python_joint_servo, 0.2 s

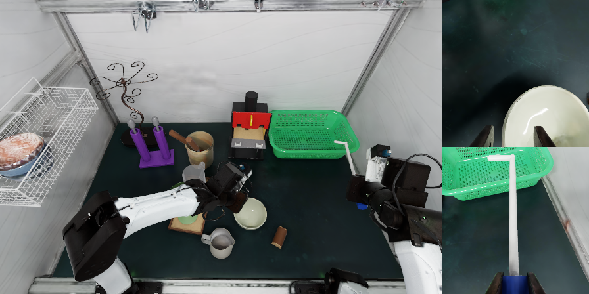R joints -14 47 60 -54 1 1, 243 -361 262, 73 -18 -66, -24 -97 0, 22. L joints -51 98 64 -17 1 -13, 280 -45 103, 39 -50 -77, -66 -74 16, 37. Camera -78 14 792, 65 1 -76, 1 -100 -1
right.servo_j([-0.244, 0.813, 1.039, -0.951, 0.010, 0.012])
right.gripper.move(0.022)
left.servo_j([-0.897, 1.715, 1.123, -0.296, 0.015, -0.234])
left.gripper.move(0.037)

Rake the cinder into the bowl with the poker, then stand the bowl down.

right.gripper.move(0.000)
left.servo_j([-0.888, 1.744, 1.061, -0.187, 0.020, -0.229])
left.gripper.move(0.036)
